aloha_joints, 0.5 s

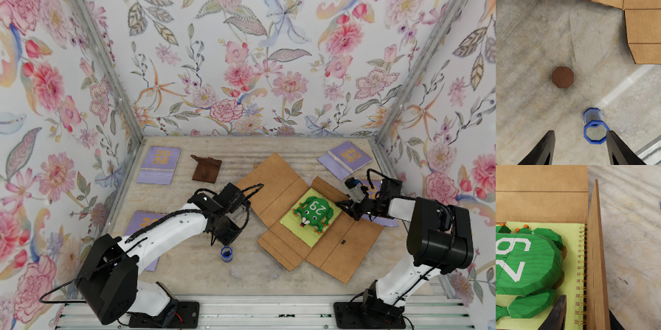R joints -18 101 46 -7 -47 -53, 371 -293 50, 53 61 -59, 74 -67 -2, 26. L joints -39 81 57 -53 0 4, 216 124 100, 18 -15 -97, -69 -73 -2, 49. Camera -136 65 878, 64 -1 -77, 0 -100 1
[-0.682, 1.406, 0.990, -0.920, 0.006, 0.068, 0.53, -0.309, 1.756, 0.810, -0.126, -0.828, -0.919, 0.28]

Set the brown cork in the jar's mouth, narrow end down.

[-0.568, 1.584, 1.099, -0.824, 0.052, 0.216, 0.63, -0.309, 1.756, 0.810, -0.126, -0.828, -0.919, 0.28]
